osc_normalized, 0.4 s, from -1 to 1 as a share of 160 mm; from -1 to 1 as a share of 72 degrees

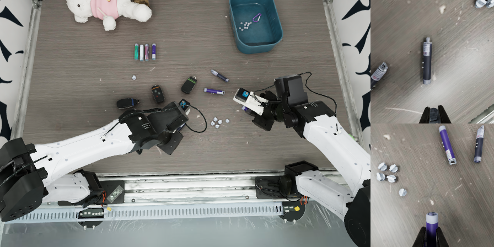R 236 -195 67, 34 40 -85, 88 -46 14, 12. L 157 57 70, 19 -24 -95, -63 -77 7, 11. Camera -44 26 861, 29 -2 -96, -3 -100 1

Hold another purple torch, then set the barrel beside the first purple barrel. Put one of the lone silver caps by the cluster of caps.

[0.212, -0.380, 0.148, 0.095, -0.076, -0.440, 1.00, 0.293, -0.448, 0.057, 0.062, -0.010, -0.251, 1.00]
